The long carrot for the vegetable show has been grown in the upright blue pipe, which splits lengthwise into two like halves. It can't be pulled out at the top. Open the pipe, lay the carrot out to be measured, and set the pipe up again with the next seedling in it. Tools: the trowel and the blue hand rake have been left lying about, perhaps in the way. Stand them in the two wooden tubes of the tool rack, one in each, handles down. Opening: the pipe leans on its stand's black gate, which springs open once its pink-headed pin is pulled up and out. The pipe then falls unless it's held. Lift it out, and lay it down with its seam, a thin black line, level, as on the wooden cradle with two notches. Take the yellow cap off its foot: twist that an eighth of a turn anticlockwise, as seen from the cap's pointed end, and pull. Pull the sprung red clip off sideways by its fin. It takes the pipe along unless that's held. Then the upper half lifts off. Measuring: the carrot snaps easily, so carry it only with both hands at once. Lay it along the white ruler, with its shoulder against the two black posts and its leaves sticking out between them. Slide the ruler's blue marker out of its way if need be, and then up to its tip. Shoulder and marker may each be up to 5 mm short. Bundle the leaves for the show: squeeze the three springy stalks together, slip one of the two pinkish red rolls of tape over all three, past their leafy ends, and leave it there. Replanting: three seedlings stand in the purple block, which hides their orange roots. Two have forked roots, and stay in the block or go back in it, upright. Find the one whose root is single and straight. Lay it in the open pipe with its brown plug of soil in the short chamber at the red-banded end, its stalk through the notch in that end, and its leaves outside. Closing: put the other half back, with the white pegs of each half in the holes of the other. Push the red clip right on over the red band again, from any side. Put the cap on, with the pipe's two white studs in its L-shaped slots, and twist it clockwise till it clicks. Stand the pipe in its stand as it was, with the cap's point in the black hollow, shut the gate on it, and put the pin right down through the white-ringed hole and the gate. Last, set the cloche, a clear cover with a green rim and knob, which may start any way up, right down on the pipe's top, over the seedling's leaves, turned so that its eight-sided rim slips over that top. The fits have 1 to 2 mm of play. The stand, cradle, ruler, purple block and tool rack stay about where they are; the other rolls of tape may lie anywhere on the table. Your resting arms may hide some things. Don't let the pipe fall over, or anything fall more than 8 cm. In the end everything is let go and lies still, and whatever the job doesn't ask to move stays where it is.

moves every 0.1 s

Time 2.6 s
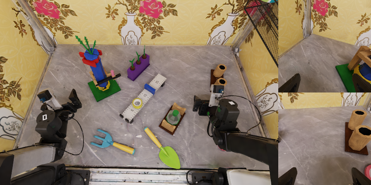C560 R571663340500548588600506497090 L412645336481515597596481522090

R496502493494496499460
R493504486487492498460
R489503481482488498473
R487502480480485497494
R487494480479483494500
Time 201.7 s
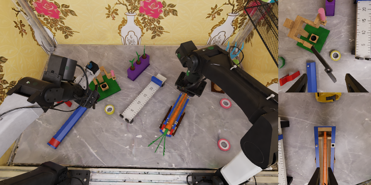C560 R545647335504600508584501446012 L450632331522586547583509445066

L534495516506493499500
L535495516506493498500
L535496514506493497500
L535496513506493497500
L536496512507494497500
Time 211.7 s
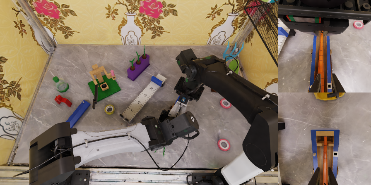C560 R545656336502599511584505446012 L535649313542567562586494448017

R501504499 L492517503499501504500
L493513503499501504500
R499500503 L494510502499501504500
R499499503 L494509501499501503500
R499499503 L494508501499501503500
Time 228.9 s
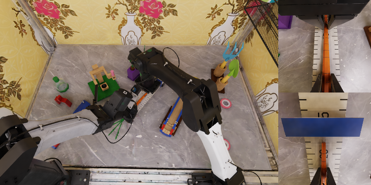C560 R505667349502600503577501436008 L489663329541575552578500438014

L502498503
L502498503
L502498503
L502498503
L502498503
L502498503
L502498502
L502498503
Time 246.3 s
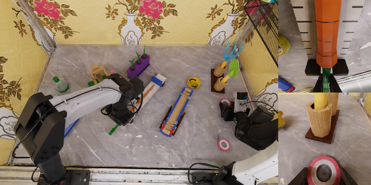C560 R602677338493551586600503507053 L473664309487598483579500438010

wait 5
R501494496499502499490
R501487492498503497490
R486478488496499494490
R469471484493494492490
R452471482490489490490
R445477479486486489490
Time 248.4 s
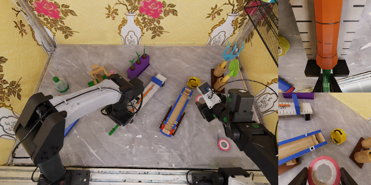C560 R560649328480567572583472549053 L473664309487598483579500438010

R477485483500488487490
R473484480501486485490
R477486481501488487490
R478488479501488486490
R478490477501487484490
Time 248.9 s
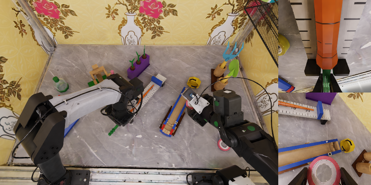C560 R547645322476569568567461564053 L473664309487598483579500438010

R483491481502489486490
R483491480503489486490
R482491479505488485490
R484491482504490487490
R483490483506489487490
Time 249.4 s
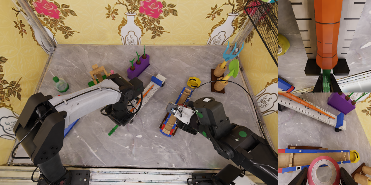C560 R535644313473572564545451574053 L473664309487598483579500438010

R482491482508489486490
R484493484507490488490
R482491486508491490490
R479489489510491491490
R478488489510491492490
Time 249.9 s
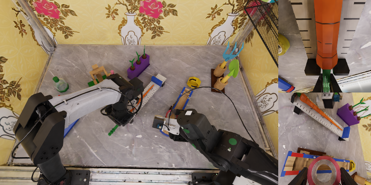C560 R524643305470571564524441577053 L473664309487598483579500438010

R475489488512491493490
R473488488513491493490
R475488490513492495490
R475491489513491494490
R475492487514491493490
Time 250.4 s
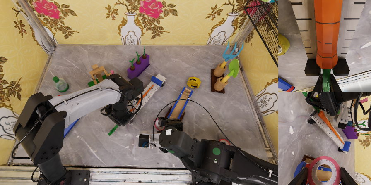C560 R513644298466568566504431573053 L473664309487598483579500438010

R478493488512492494490
R477495486512491493490
R475494485513491493490
R478494487512492494490
R476496487512492494490
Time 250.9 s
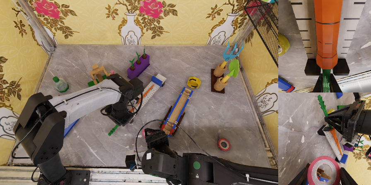C560 R502647289463565566484425564053 L473664309487598483579500438010

R474496487513491493490
R475495487512492494490
R471497489512492494490
R468498492512493494490
R467499494511494494490
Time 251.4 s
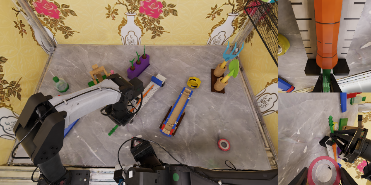C560 R491651283461562568467422553053 L473664309487598483579500438010

R466500497511496494490
R466500500510498494490
R465501505510500494490
R466504508509501494490
R471506512509502492490
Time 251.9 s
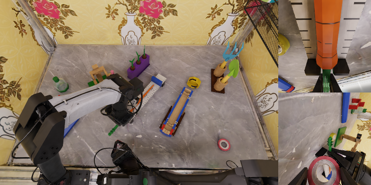C560 R476656282464560571457421545053 L473664309487598483579500438010

R476507513508503491490
R485503512507503492490
R491501511506503494490
R494500510505502495490
R494500509504502496490
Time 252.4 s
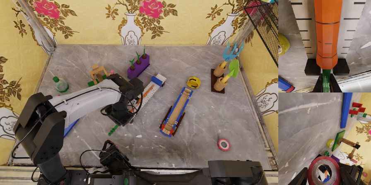C560 R467659283467559574454422542053 L473664309487598483579500438010

R494501509503502496490
R496500509503502497490
R497500509503502497490
R497500508503502497490
R496500508503502497490
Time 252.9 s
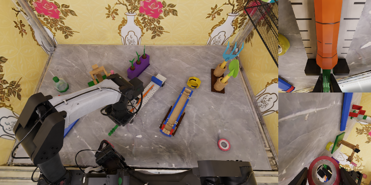C560 R463660284467559574454422542053 L473664309487598483579500438010

R497499508503502497490
R501498508503502497490
R504498508503502497490
R505498508503502497490
R505498508503502497490
R505498508503502497490
R505498508503502497490
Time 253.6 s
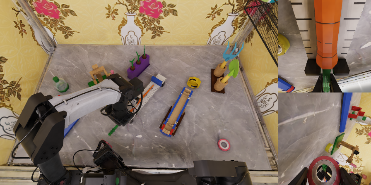C560 R461660284467559574454422542053 L473664309487598483579500438010

R505498508503502497490
R504498507502502497490
R503499505502501497490
R502500502
R502501501
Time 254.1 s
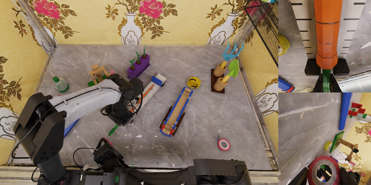C560 R462660286469558576454422541053 L473664309487598483579500438010

R502501500
hold
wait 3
R500503503
R498506505500501499490
R496508507
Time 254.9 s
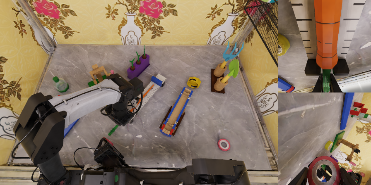C560 R463661287471558576452422541053 L473664309487598483579500438010

R494508508500502499490
R493506508
R493504507499502501490
R495503505
R495504505499502501490
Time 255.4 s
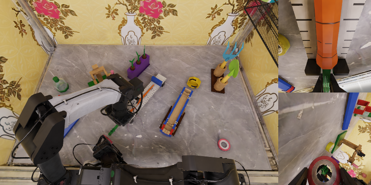C560 R461664290474559577452423542053 L473664309487598483579500438010

R495505504
R495506505
R498504503
R498501502
R497499500
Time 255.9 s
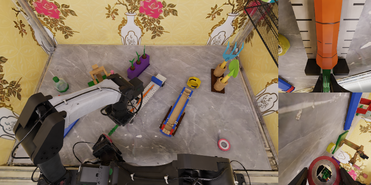C560 R461666291475559577452424543053 L473664309487598483579500438010

R497499500
R497499499
R497499499
R497499500
R497499500
R497499500
R497499500
R497499500
R497499499
R497499499
R498500499
R498500499
R498500499
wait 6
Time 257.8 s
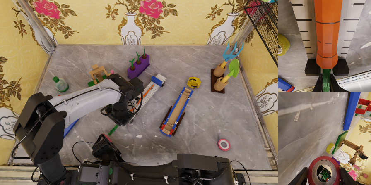C560 R460665291474559577452423543053 L473664309487598483579500438010

hold
hold
R501500503500501499490
R503499505500502499490
R504500506
R507502507500502498490
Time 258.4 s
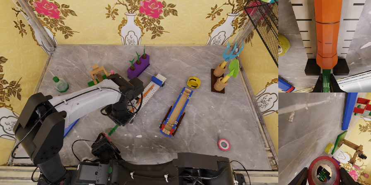C560 R459665292474559577454423544053 L473664309487598483579500438010

R509503507500502497490
R509503505500502497490
R510503505500502497490
R511503506500502497490
R510503506500502497490
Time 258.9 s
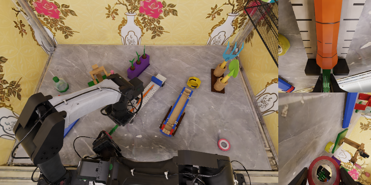C560 R460665294476559577455423545053 L473664309487598483579500438010

R512503506500502497490
R512503506500502497490
R512503505501502497490
R514503507501502496490
R515503508501502496490
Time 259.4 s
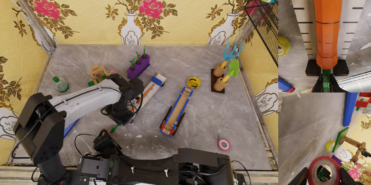C560 R461665296477559577456423546053 L473664309488598484579500438010

R516503509501503496490
R516503510501503496490 L498500497
R517502511501503496490 L497499496
R518502511501503496490 L496499495498500502500
R519502512501504496490 L496499494497500503500
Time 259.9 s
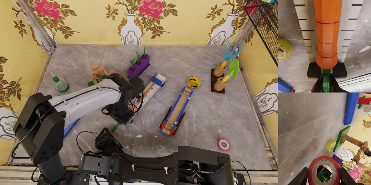C560 R462666298479560577456423547053 L474664311489599486578500438010

R520501513501504496490 L494500493497500503500
R520500513501504496490 L493500492496500503500
R521500514501504496490 L492501490495500504500
R522500514502505495490 L491500488495500504500
R523500515502505495490 L491500488494500504500
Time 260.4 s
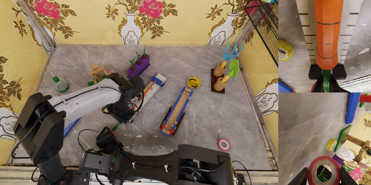C560 R463666299479560577457423548053 L475664312490599488578500438010

R523499515502505495490 L491500488494500504500
R523498515502505495490 L491500488494500504500
R523498515503505495490 L491500488494500504500
R500500500500500500490 L491500488494500504500
L492500488494500504500
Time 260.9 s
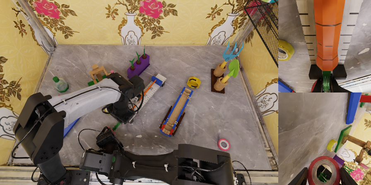C560 R463667299478561576458424549053 L475664312490599488578500438010

L492500488495500504500
R503500502 L493501488495500504500
R503500502 L493501488495500504500
R502499499 L493501489495499504500
R500498496501499500490 L493500489495499504500
R499497493 L493501489495499504500
R499497492501498500490 L493501489495499504500
R497496491 L493501489495499504500
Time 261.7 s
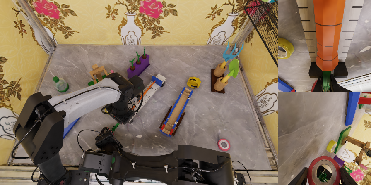C560 R462667298477561576458423549053 L474664311489598486578500438010

R496495489502498499490 L495501490496500503500
R495495489503498497490 L496501492497500502500
R494496489504498496490 L498502495
R495498489504498495490 L500503497
R496500490504498494490 L501503498
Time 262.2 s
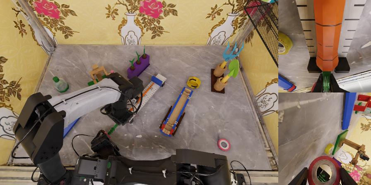C560 R458665295475560576456423546053 L472663309486598484578500438010

R499500492504499494490 L502503498
R499500492504499495490 L501503499
R499501492503499496490 L501503499
R499501492503498496490 L501503499
R500501494502499497490 L502503499
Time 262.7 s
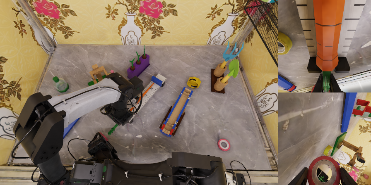C560 R456665293475559577454423545053 L472663309486598483578500438010

R502501495502499497490 L502503499
R502501497502499497490 L501503499
R503501497502500497490 L501503499
R503501497502500497490 L501503499
R503501497502499497490 L501503499
R503501497502499497490 L501503499
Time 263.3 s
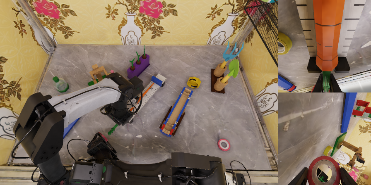C560 R456665292475559577454423544053 L472663309486598483578500438010

R503501497502499497490 L501503499
R503501497502499497490 L501503500
R503501497502500497490 L502502501
R503501497502499497490 L502502502
R503501497502500497490 L502501502
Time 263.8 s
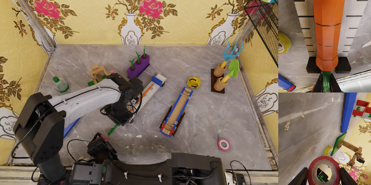C560 R456665292475559577454423544053 L472664309486597483578500438010

R503501497502500498490 L502501502
R503501498502500498490 L502501502
R502501498 L502501502
R502501498 L502501502
R502501498 L502501502
R502501498 L502501501
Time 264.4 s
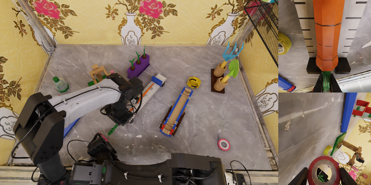C560 R456665292476559577454423544053 L472664309486598483578500438010

R502501498
R502501498
R502502498
R502501499
R502501500
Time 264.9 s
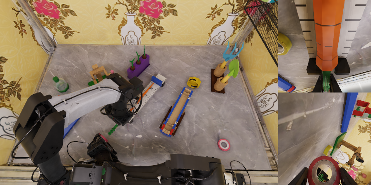C560 R456665292476558578453423543053 L472664309487598483579500438010

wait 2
R503501501 L497500496497500502500
R504501501 L495499493496500503500
R504501501 L495498492495500503500
R505501501500500498490 L495498493495500503500
R506501501 L496499495495501503500
R508501502 L497499496495501503500
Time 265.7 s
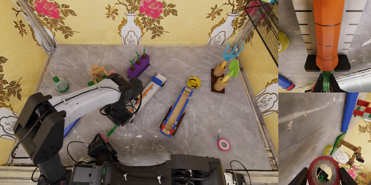C560 R456665292476558578452423543053 L472663308486597481579500438010

R508500502 L497499498496501503500
R509500502 L499501501497501502500
R508498503 L501502503498502502500
R507496503 L502503504
R505494503 L500502503
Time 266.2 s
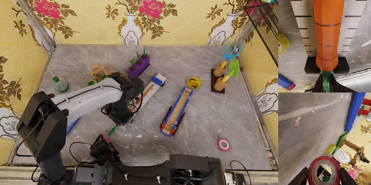C560 R459667292478559578450425543053 L472664308485597480579499438010

R503492503 L499501501
R502491503
R502491503 L498501501
R501490502 L498501501
R500490502 L498501500
R500490503 L498501500
R500490503 L498501500
R500490503 L498501500
